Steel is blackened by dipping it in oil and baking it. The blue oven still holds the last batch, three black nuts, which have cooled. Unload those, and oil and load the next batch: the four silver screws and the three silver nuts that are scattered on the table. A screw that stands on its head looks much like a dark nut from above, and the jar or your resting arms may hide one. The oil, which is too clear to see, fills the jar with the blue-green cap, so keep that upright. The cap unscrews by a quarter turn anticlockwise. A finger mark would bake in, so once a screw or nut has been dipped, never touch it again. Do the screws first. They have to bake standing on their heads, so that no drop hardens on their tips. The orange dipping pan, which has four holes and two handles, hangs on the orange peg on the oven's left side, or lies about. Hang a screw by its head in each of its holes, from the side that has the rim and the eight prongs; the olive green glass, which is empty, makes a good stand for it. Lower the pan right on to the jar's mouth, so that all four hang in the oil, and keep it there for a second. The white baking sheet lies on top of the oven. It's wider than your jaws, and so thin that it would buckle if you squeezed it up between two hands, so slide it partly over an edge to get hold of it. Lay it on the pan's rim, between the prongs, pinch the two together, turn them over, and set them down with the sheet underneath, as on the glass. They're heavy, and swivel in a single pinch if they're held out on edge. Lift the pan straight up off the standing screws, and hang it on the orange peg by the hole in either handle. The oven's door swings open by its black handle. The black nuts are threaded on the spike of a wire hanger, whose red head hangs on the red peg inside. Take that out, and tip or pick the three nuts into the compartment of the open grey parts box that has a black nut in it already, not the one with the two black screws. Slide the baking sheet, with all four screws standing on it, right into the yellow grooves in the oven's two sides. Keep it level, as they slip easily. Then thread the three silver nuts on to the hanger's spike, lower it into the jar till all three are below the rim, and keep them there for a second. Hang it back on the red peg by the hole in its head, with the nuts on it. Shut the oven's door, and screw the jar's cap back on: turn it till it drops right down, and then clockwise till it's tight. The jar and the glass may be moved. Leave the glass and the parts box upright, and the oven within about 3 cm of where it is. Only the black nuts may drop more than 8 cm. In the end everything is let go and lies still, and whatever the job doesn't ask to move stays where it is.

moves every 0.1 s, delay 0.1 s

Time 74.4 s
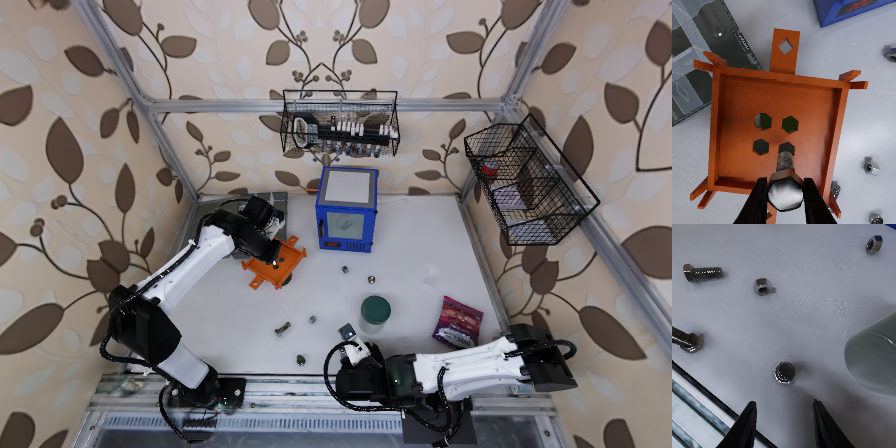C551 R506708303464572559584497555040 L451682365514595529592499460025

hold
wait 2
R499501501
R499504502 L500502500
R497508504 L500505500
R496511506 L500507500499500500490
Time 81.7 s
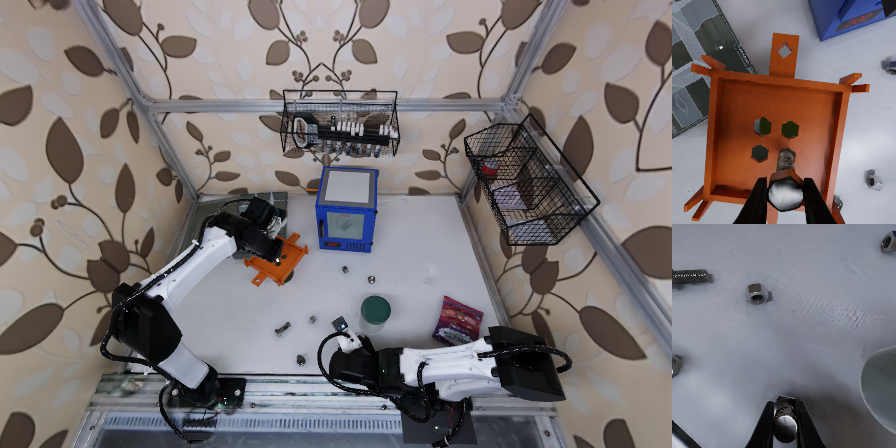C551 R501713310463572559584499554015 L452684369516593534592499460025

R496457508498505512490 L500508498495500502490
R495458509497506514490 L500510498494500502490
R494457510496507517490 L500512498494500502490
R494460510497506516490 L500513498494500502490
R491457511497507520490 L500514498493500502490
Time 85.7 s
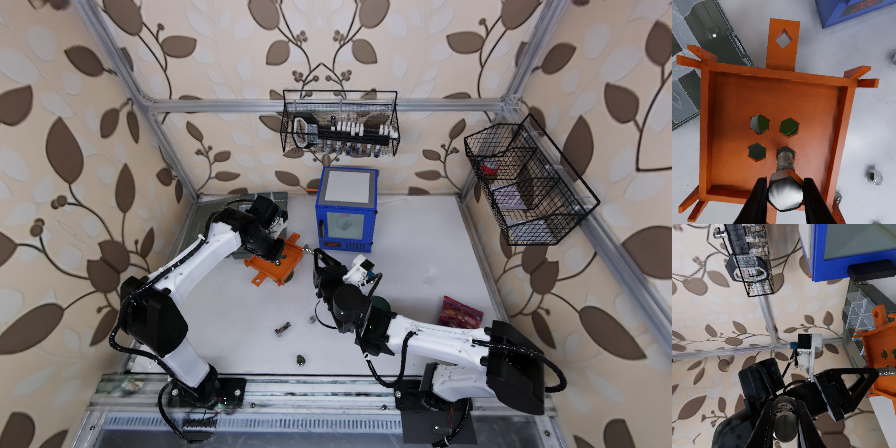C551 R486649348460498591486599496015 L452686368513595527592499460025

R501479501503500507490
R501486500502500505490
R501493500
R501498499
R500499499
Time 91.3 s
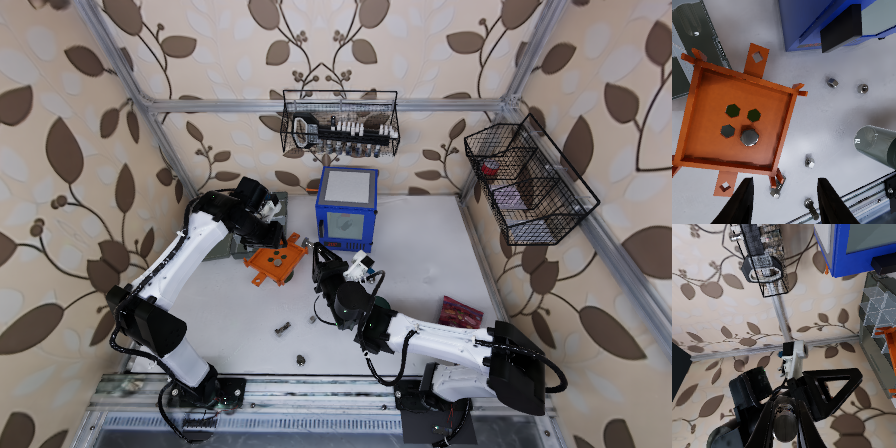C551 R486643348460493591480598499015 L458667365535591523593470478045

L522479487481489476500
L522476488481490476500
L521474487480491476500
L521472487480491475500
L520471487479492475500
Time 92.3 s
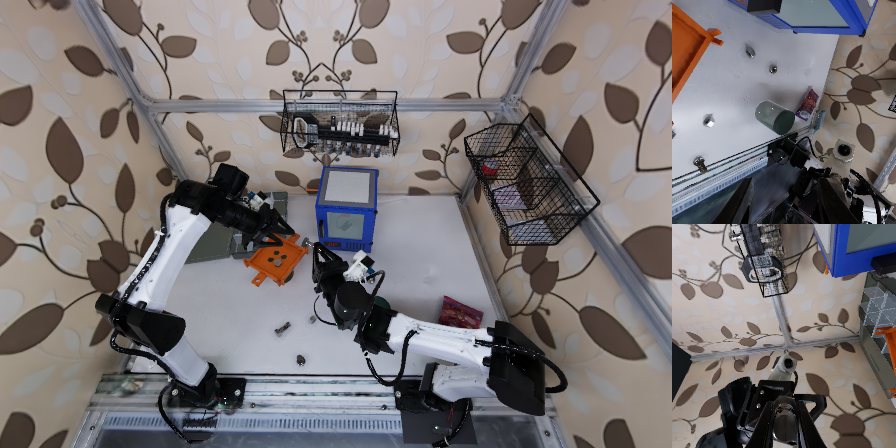C551 R486643348460493591480598499015 L468647357573568506566428522045

L513471484477496476500
L511478484479498477500
L509484484481499479500
L508486487483499480500
L507487493489500484500
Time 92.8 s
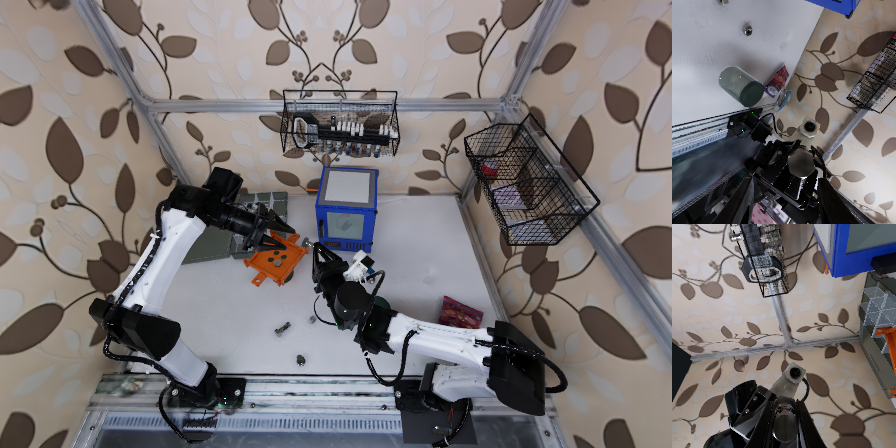C551 R486643348460493591480598499015 L471643352585552497547424545045

L506487497494501487500
L504487499497502490500
L503490499498502492500
L502491499498502494500
L502492499499502494500
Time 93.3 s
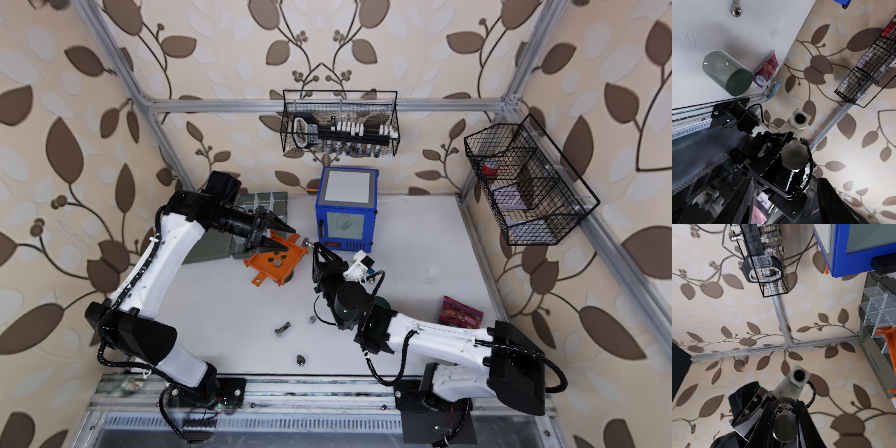C551 R486643348460493591480598499015 L471641351589545495541424551045

L502494499499502495500
L502496499499502496500
L501498500
hold
hold
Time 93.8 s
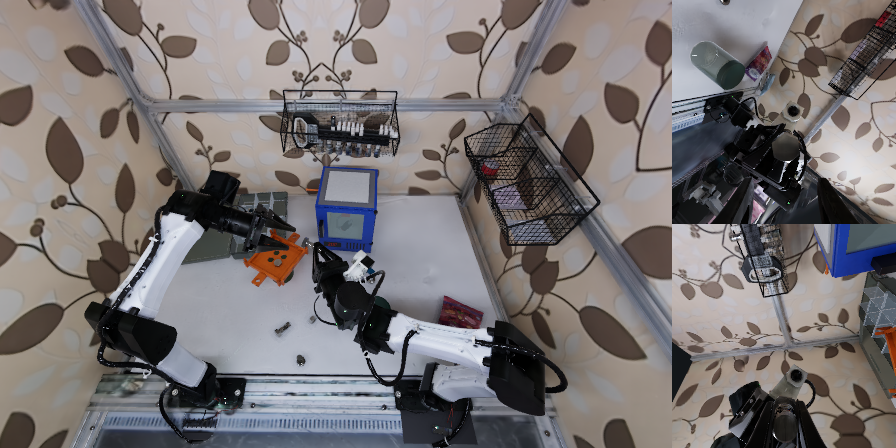C551 R486643348460493591480598499015 L472639350592540493537422551045

L500502501
L501503501
L501503501
L500502501
hold
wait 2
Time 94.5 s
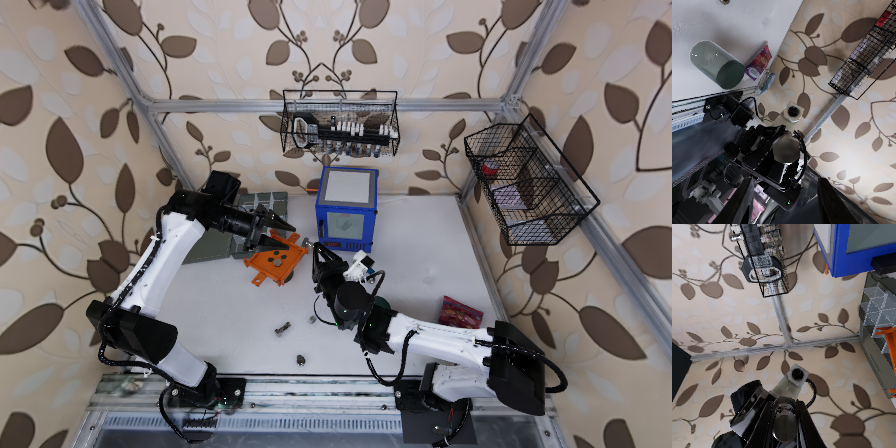C551 R486643348460493591480598499015 L472640351592540493538423551045

hold
hold
L503501501
L507502501501499501500
L512505501
L514508502
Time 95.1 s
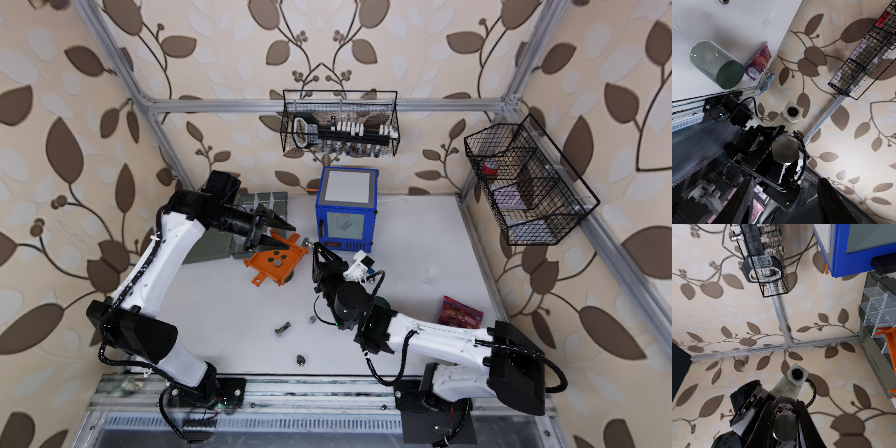C551 R486643348460493591480598499015 L472639351592539493537422551045

L514509501
L509506501502498502500
L508503501503498502500
L508503500503498501500
L509504499502498501500
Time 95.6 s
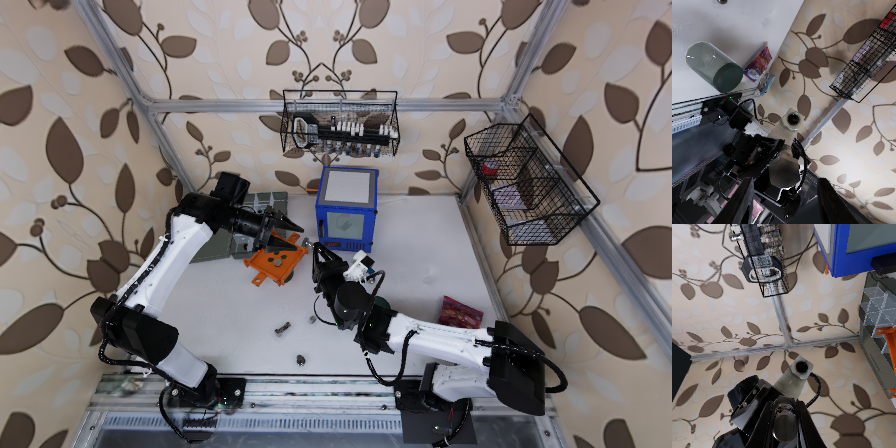C551 R486643348460493591480598499015 L477642352591540492538423552045

L509504498502498501500
L508503499502498501500
L505501499503498501500
L503500499503498501500
L501500499503498501500
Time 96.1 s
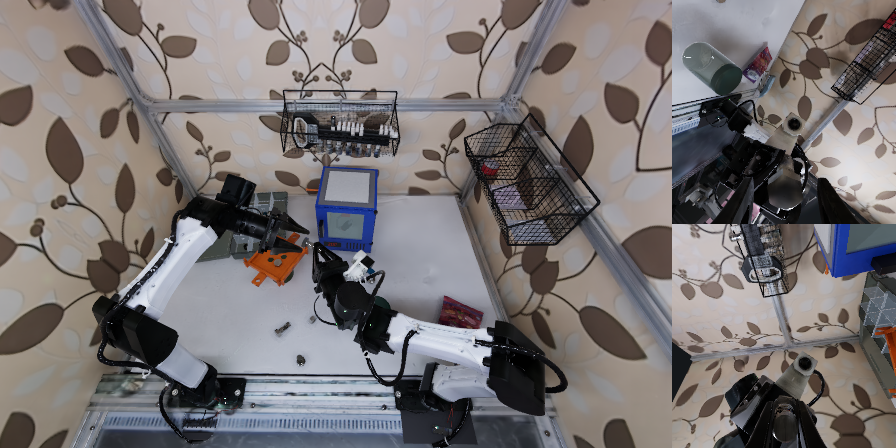C551 R486643348460493591480598499015 L480643352591540492538423552045

L501499498
L501500497
L501500497
L500499498
hold
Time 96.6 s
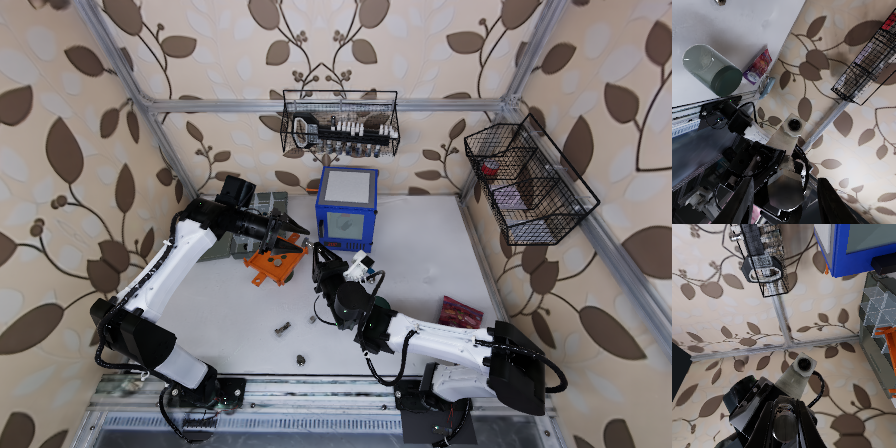C551 R486643348460493591480598499015 L480643351591541494538423551045

hold
hold
hold
hold
hold
L500501500499500500460
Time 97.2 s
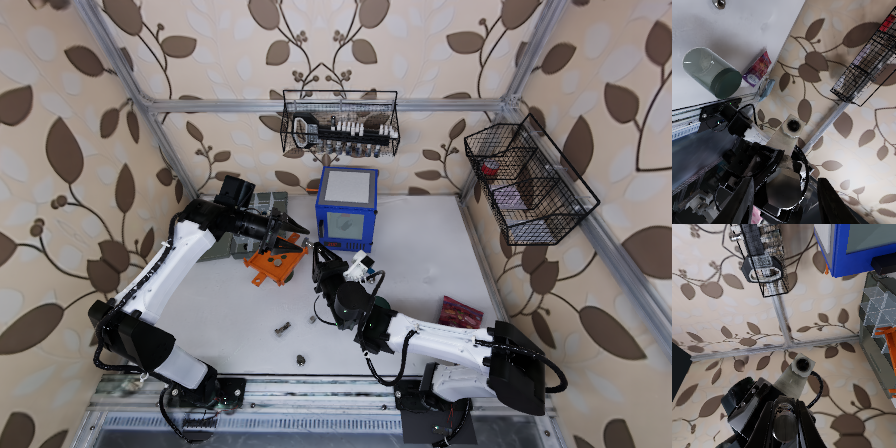C551 R486643348460493591480598499015 L480643351591541495538422550045

L500501500499500500460
L500500499499500500476
L500500500500500500477
L500500500500500500477
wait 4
R500501500500500500526
R500501500500500500526
R500501500500500500521
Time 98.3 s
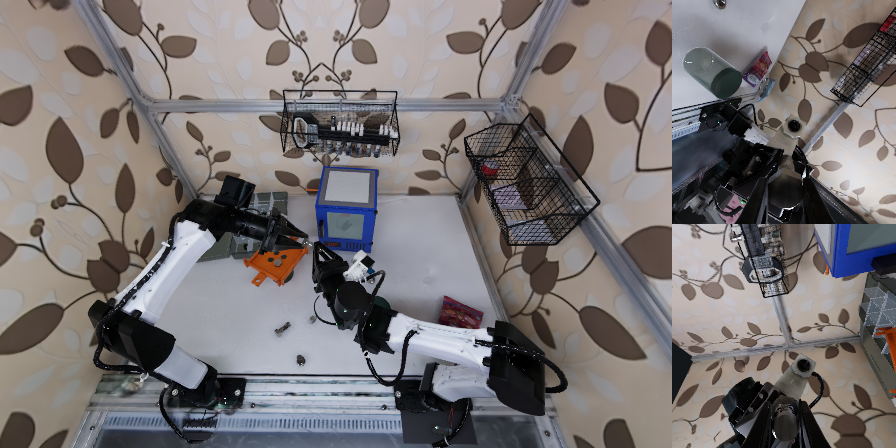C551 R486643348460492592479598499039 L480643351591541495538423551024

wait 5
R501502499
R503503492
R506504486 L499498499
R507510480497499497500 L494499501501501501490
R506516477494499494500 L490500502502502503490
R500527481489498489500 L484505505506505507490
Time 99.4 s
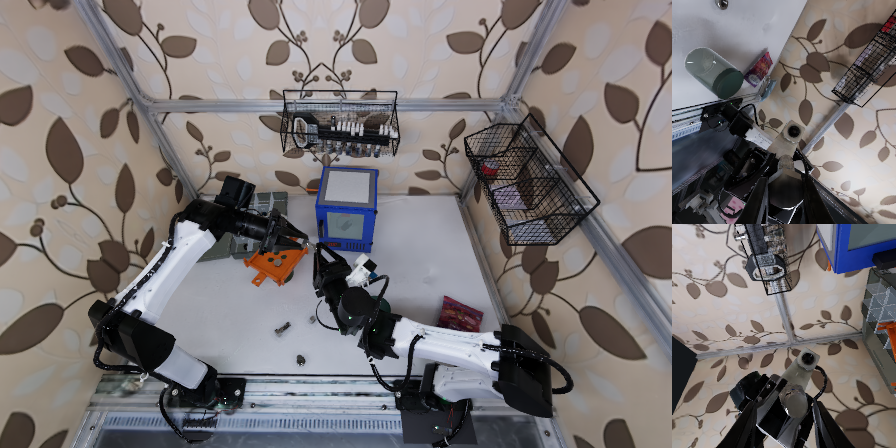C551 R487642344459491591478597499039 L479644351591542495539423550024

R494539486484497484500 L480511510510507511490
R489547492480496480500 L477522513513508516490
R486546493478495480500 L475531512514510520490
R483547492477494480500 L474533511515511522490
R480554490476492478500 L473533512516512523490
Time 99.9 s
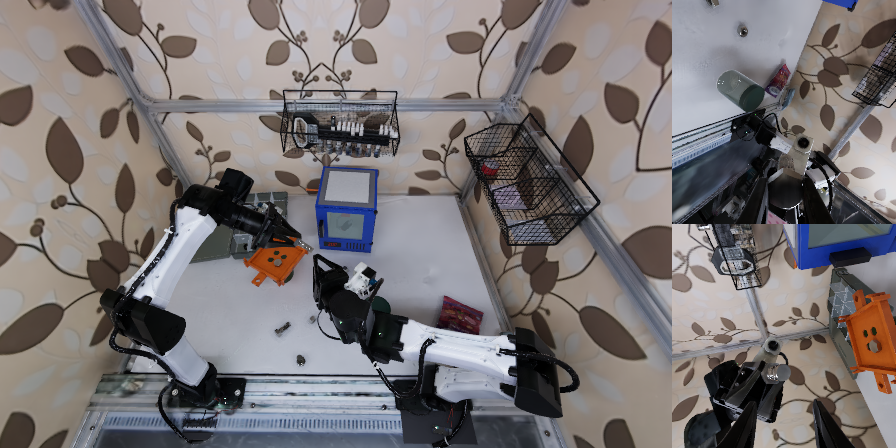C551 R485649340456512589491598483040 L474647355584555494553423535024

R481557489475492477500 L472533512516512523490
R483556488475492477500 L471533513516512523490
R485553488475492478500 L470534514517511524490
R487552488475493478500 L470533515517511524490
R489551488475493478500 L470533516517511524490
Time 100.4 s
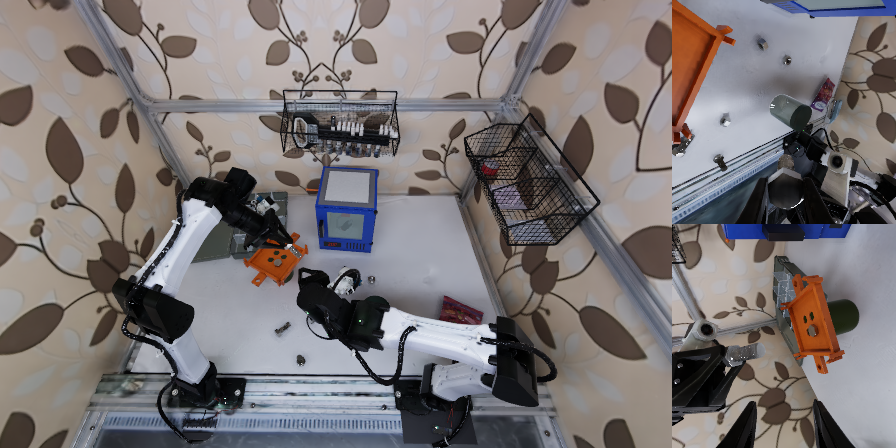C551 R475664337453544576516589458040 L466657359567574498574434510024

R490551488475493478500 L471534517516512524490
R493550489475494478500 L471536518516512525490
R494549488476494478500 L471535519517512525490
R494549487476494478500 L471534520518512524490
R495548486475494478500 L471531520519512524490
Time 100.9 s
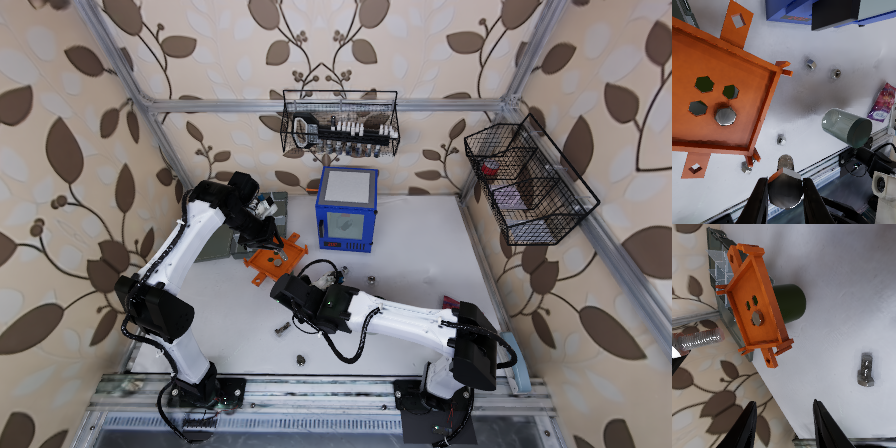C551 R466679335460574554541567439040 L456670364543590506590458486024

R496548486475494478500 L472525520521512524490
R498547485475494477500 L473520521523513523490
R500546484475494477500 L473518522524513523490
R501545484476493476500 L473517524523512523490
R508535485481495480500 L480510521518509518490
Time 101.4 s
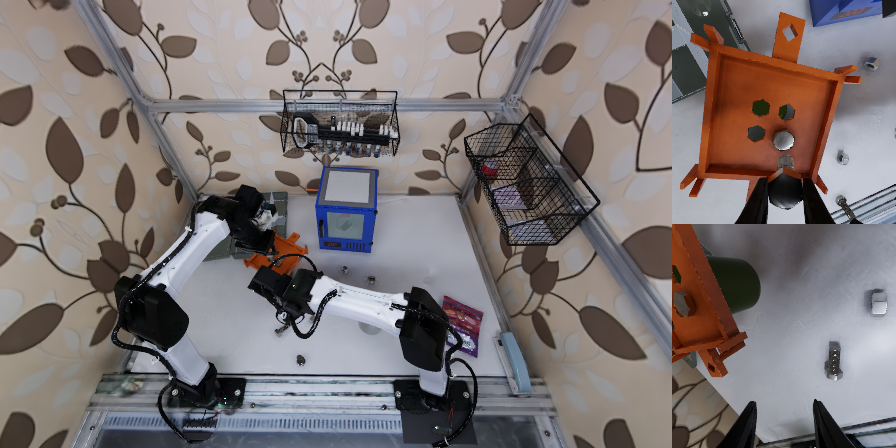C551 R458693333473591530557540429040 L448682368522596520593486466024

R511533485483495481500 L487501518514505512490
R513530485483496481500 L492495514510502507490
R509528488484496482500 L493494509507501505490
R512526490487497484500 L494495505505501504490
R516525489488498484500 L494496503504500503490
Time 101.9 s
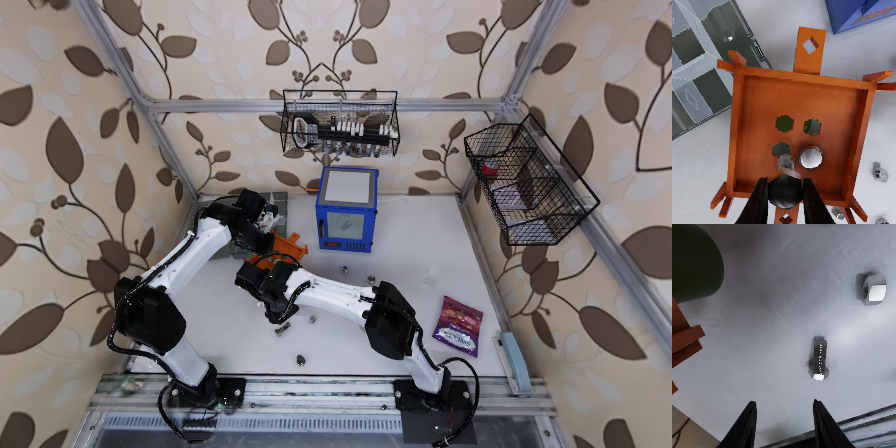C551 R454701331483598514566522428040 L446684372516595528592496460024

R516520489489498485500 L495497502503500502490
R513519491489499486500 L497498502
R514521491489499486500 L498500501
R516522491489499485500 L499501501
R516521491490499486500
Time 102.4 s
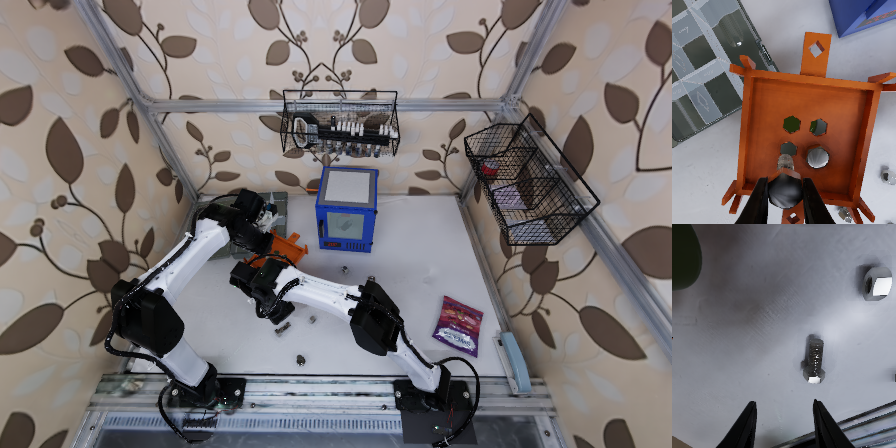C551 R452705330489599507569513429040 L445683372514594531592499460024

R516519491491499486500
R518516491492500487500
R519513492493500489500
R520512492494500490500
R519511493495501490500
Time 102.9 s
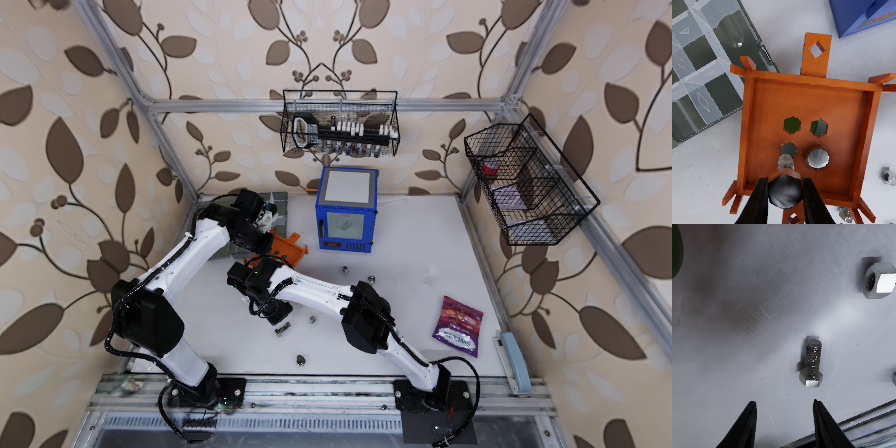C551 R452707330492600503570508429040 L445682372514594531592499460024

R519511493495501490500
R517511494495501491500
R514509495496501493500
R509506497498501495500
R505503497499500497500
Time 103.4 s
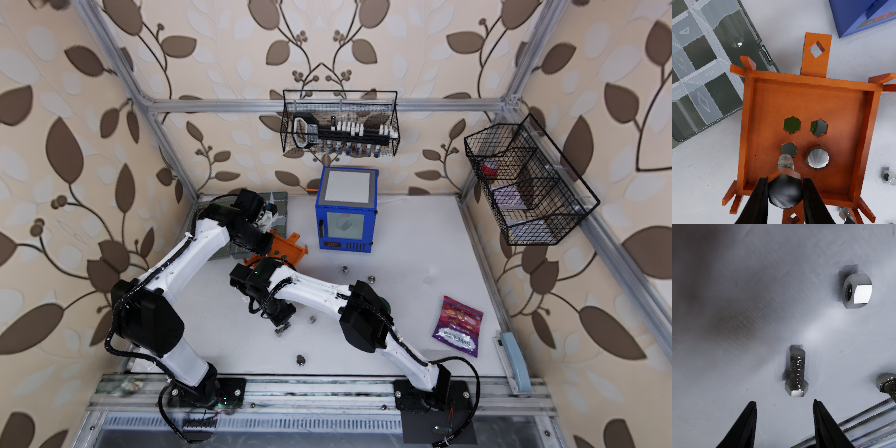C551 R456709328499600499570500429040 L445683372514594531592499460024

R503502498
R501502499
hold
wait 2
R500505499 L502502501503500500490
R501508499 L503503501506499499490
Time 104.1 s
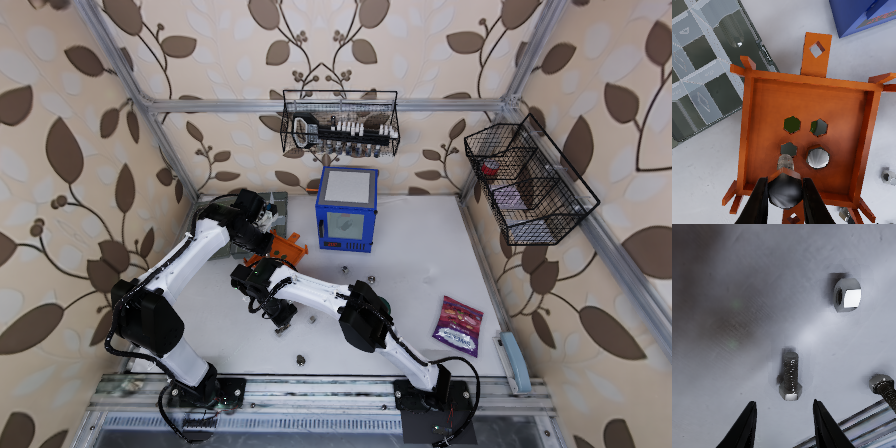C551 R457710328501600498570498429040 L445683372514594531592499460024

R500516498 L502501501506499499490
R498518499 L503493503506499499490
R495512500502501504500 L502489506505499499490
R492507502503501505500 L501492504504499500490
R489502503503501506500 L500493503503499500490
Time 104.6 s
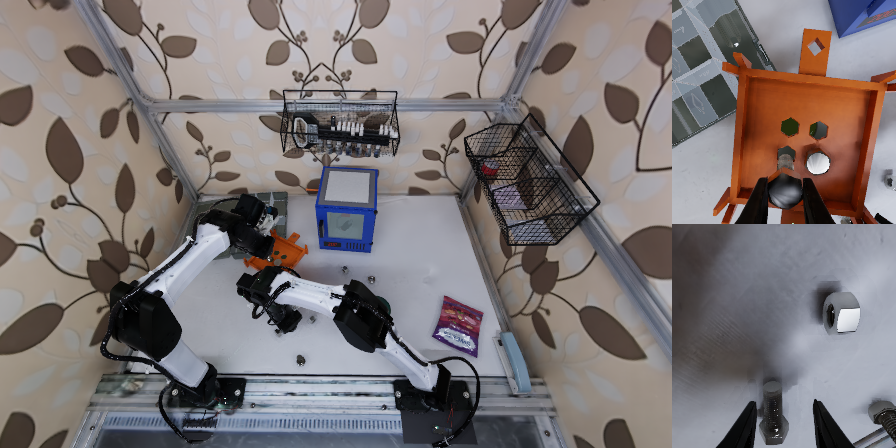C551 R460719326506600496570493429040 L446685372515593532592499460024

R491503502503501506500 L500493503503499500490
R492502501502501505500 L500493502
R492501501502501505500 L500493502
R490498502503501505500 L500494502
R492500501502501505500 L500496502
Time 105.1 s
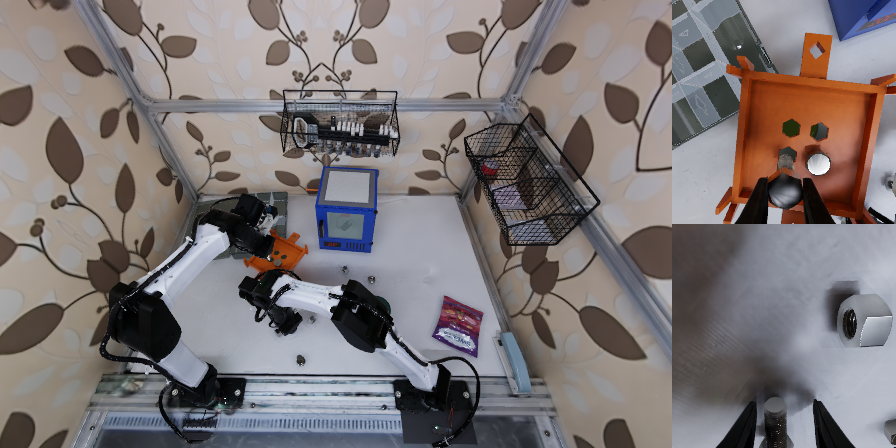C551 R460723326505600497570494429040 L446684372515593534592500460024

R493501501502501504500 L501497502
R493500501502501504500 L501497502
R493499501502501504500 L501497502
R493499501502501504500 L501498501
R493499501502501504500
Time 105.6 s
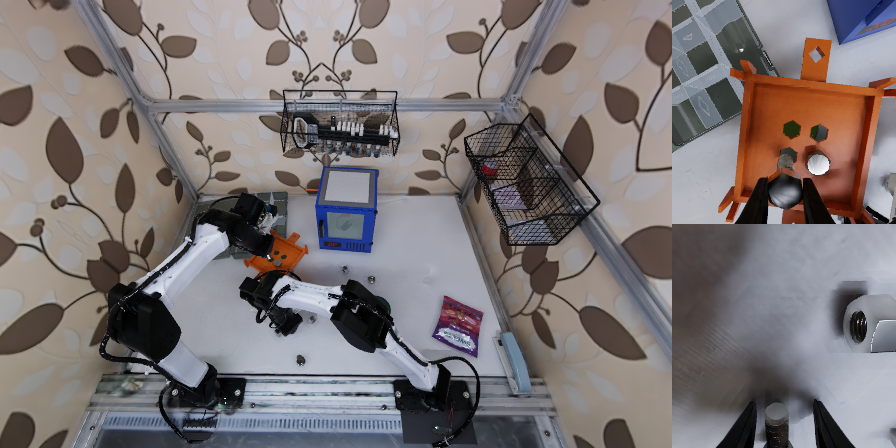C551 R460724326504600497570495429040 L446683373515592535592500461024

R493499501502501504500
R493499501502501504500
R493499501501500503500
R494499500
R495499500
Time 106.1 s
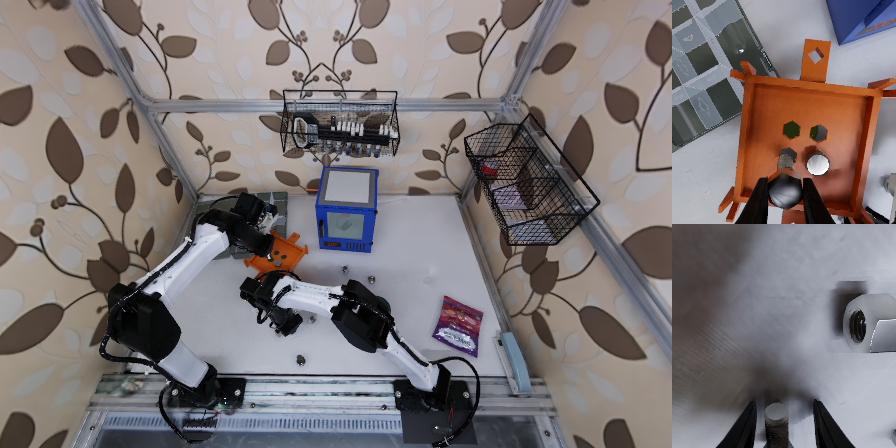C551 R459724327503600497569496428040 L446683373515592535592500460024

R495499501
R495499500
hold
R504499498
R505499499
R505499499
R505499499
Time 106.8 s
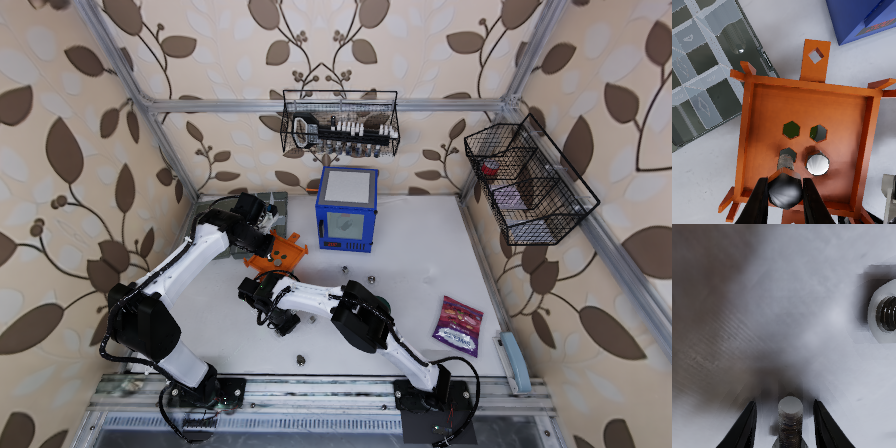C551 R457724327499600499570500428040 L446683373515592535592500460024

R503499500
R502499500
hold
R499499502
R499499502
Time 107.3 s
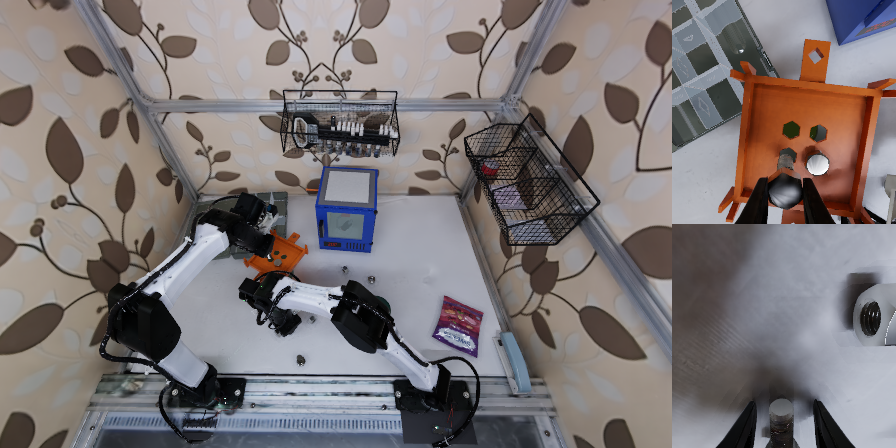C551 R458724326502600498570498428040 L446683373515592535592500460024

R499499502
hold
hold
R499500500501500500461 L500501500
R499500500501500500461 L500502500
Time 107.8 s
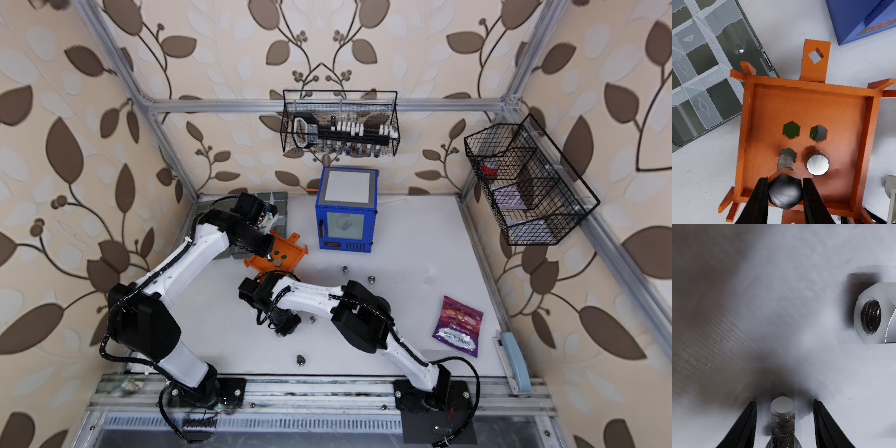C551 R458724326501600498570498428018 L446683373515592535592500460024

R499500501500500500483 L500503500
R499500501500500500487 L501505500
R499500501500500500487 L501505499
R500500500500500500487 L501505499
L500505499
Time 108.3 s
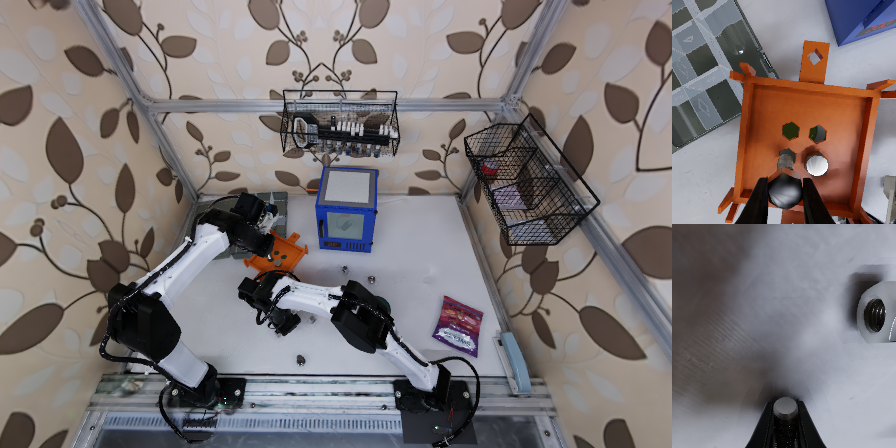C551 R458724327501600498570498428015 L446683373515592536592500460024

L499505499
L499505499
L499505499
L499505498
L499504498
L499502499
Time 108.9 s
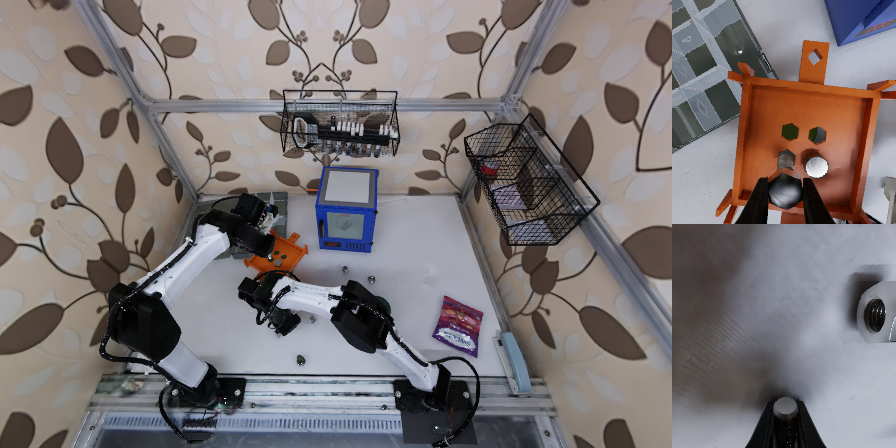C551 R458724327501600498570498428015 L446684373515592535592500460024

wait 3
R500496500 L500501500
R500491500
R501477503500501502490 L500502500
R501464506499501505490 L500502500
R503455510498501509490 L500503501499499500490
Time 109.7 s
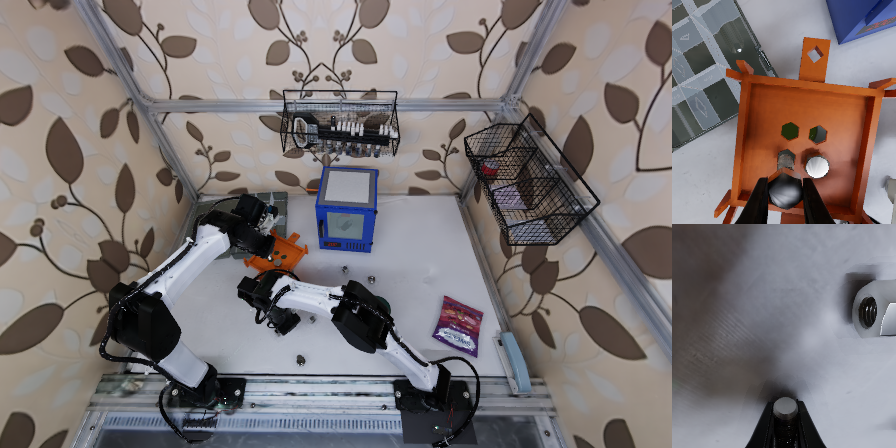C551 R458722327501600498570498428015 L446685372515592535592500460024

R504445515498501512490 L500502501
R505437518498502516490 L500502501
R503434519498501518490 L500503501
R502435517497500519490 L500504501
R501438516497500519490 L500505501
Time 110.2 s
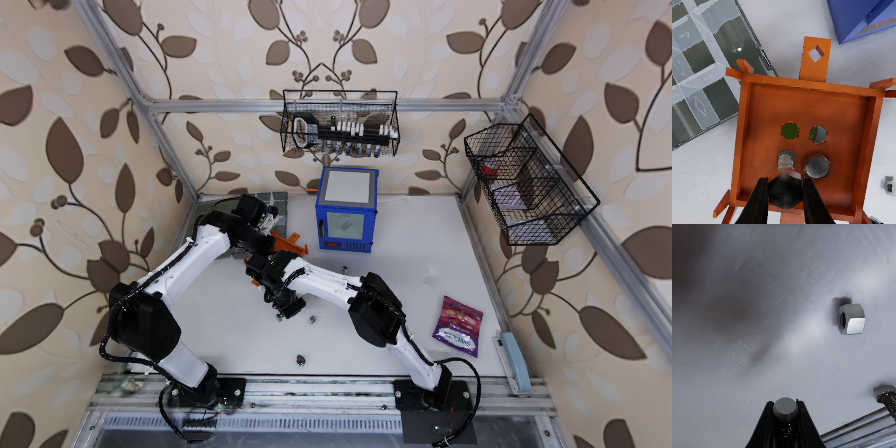C551 R460708334490599495567503425015 L446685372515592535592500461024

R500450510497499516490 L500505501
R500450509498499517490 L500505501
R500447510498499518490 L500505501
R500440513498499520490 L500505501
R499444512499500518490 L500505500
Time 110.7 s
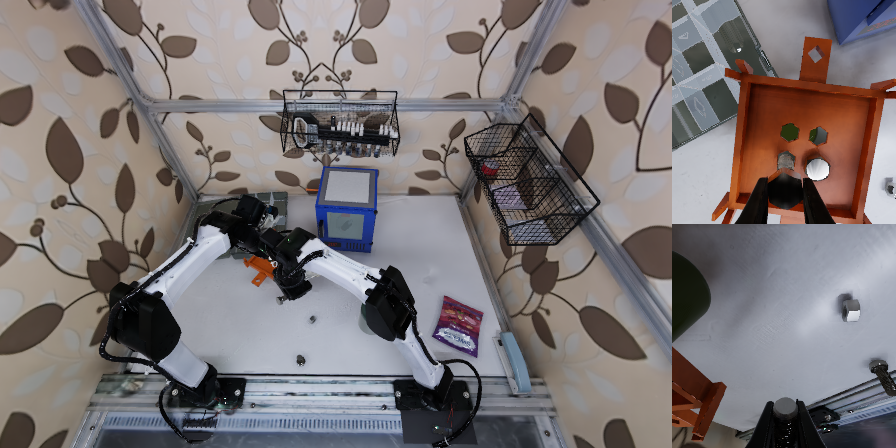C551 R462695340476597491564508423015 L446685373515592535592500461024

R500443512499500519490 L500505500
R501444511498499520490 L499506501
R501441513497499522490 L500506501
R503441520497500526490 L500506501
R505445524496500529490 L500507501
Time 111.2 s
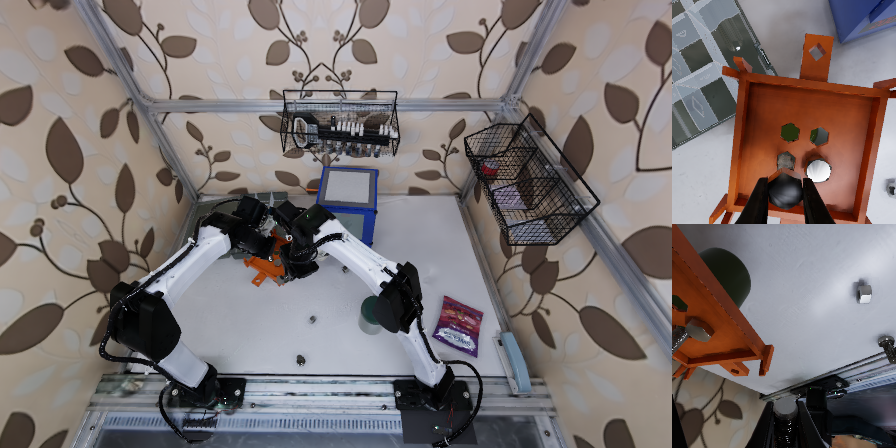C551 R464680349459591489558516420015 L446686373515592535592500461024

R505455526495500531490 L499509501
R502457527497500535490 L499509501
R498459525498499536490 L500508501
R495460521500498534490 L500507501
R491459519503497532490 L500505502
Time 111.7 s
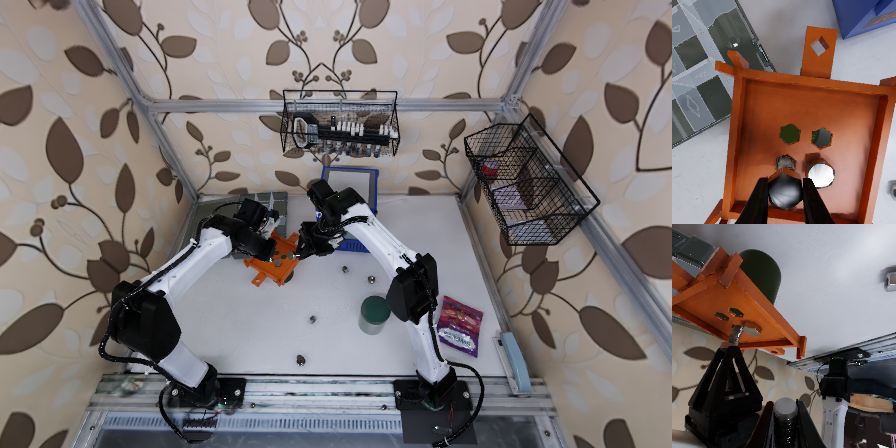C551 R471674363434573484544521413015 L446689372515593535592500461024

R490462509504496525490 L500504501
R492462506505496523490 L499504501
R494462506504497521490 L499504501
R496464506504497520490 L499504501
R498465507504498518490 L500503501
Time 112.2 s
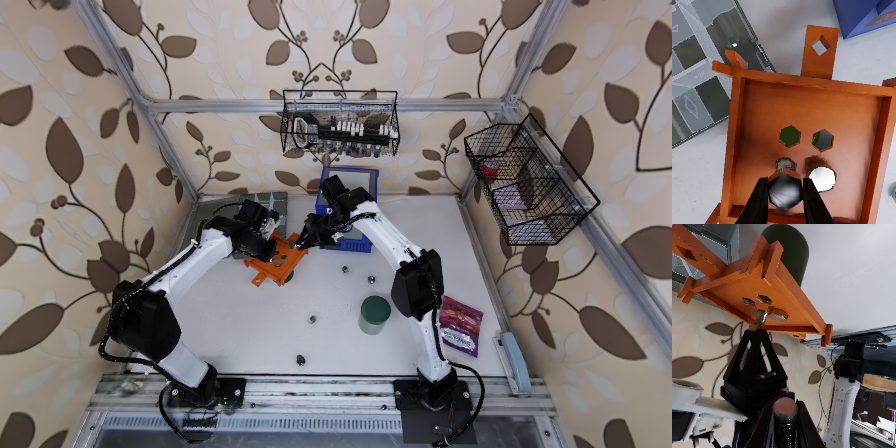C551 R470671368423561484540527413015 L446690372515592535592500461024

R498467506503498517490 L500503501
R497469504503498517490 L499504500
R497471504502498517490 L499504500
R497472503503498515490 L500504500
R497470501504498513490 L500503500
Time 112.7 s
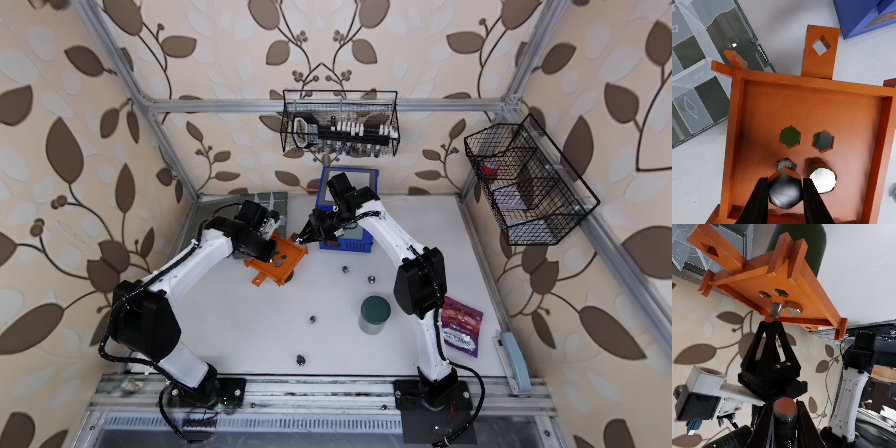C551 R471669372417553484535529411015 L446690373515593535592500461024

R497471498505498512490 L500502500
R497472496504497511490
R497473496504497510490
R497470496505497510490
R498472497505498509490
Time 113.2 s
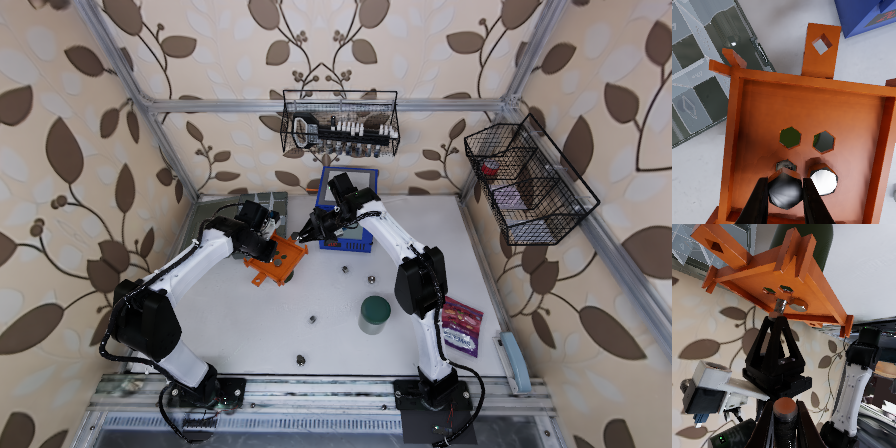C551 R470668372415549484535531411015 L446691373515593535592500461024

R499477497504498507490
R500487498503499504490
hold
R499507501
R500508501
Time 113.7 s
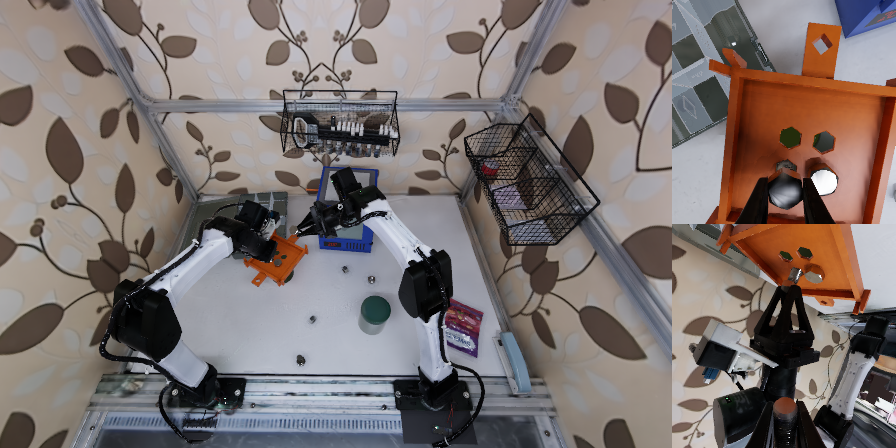C551 R470660371411544485534538414015 L446691373515593535592500461024

R500506501
R500505501
R500505501
R500505501
R500505501
R500505501
R500504501
R500504501 L499500500500500500522
R500504501 L500500500500500500522
R500504501 L500500500500501500519
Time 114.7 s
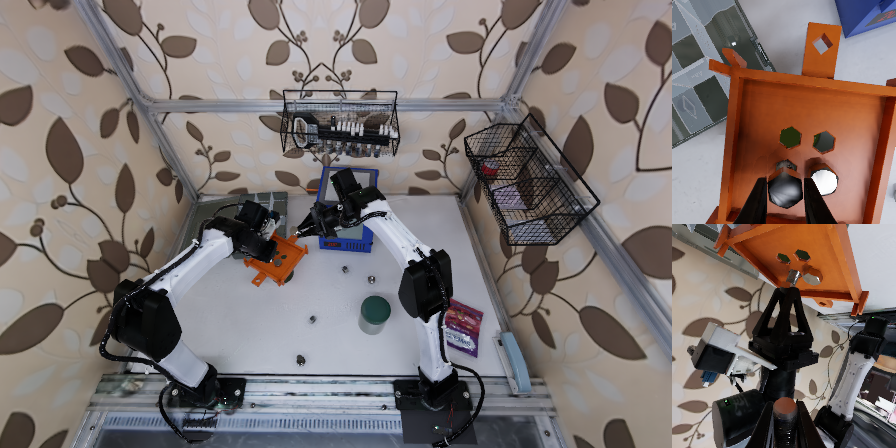C551 R470661371411544485534537414015 L446691373515593535592500461035

R500503501
R500503501
R500503501
R500503501 L500499499
R500503501 L500498499
R500502500 L501490499
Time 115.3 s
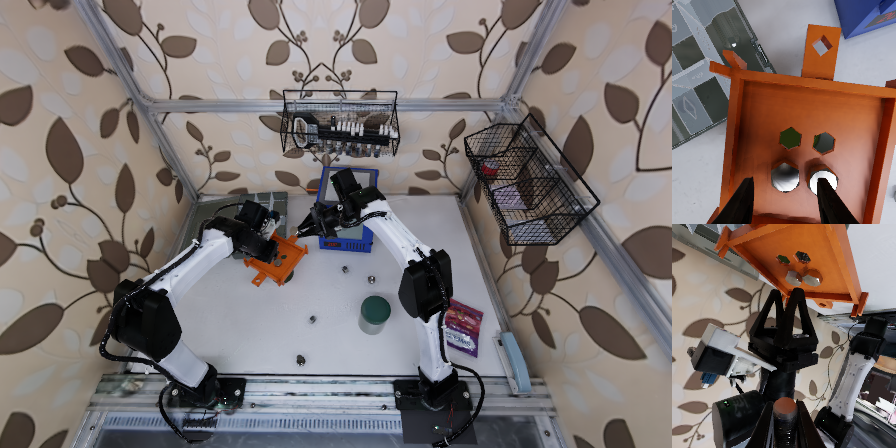C551 R470661371412544485533537414015 L446691373515593535592500461044

R500502500 L502481498500501500500
R499502500 L504462497503504499500
L507447497505507499500
L511439493508512499500
L515436487510516499500
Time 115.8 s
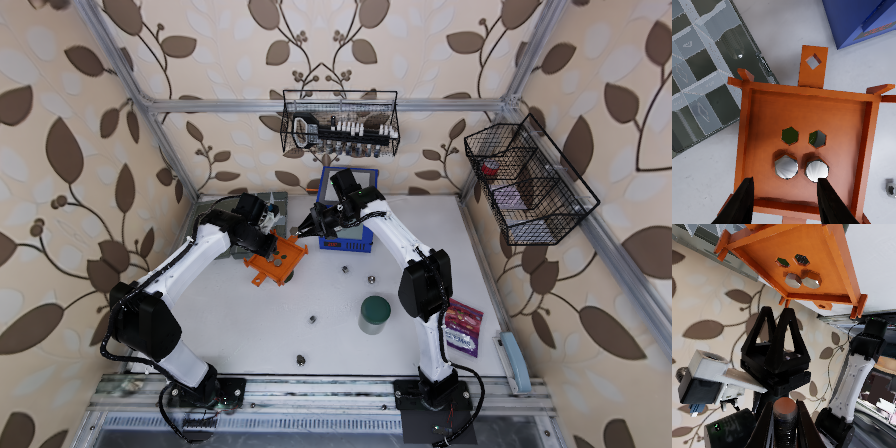C551 R470662372412545485534537413015 L448679374517591538590502457044

L518441482511520500500
L519446481513522500500
L520450482514524499500
L521453482515524499500
L522452484516525498500
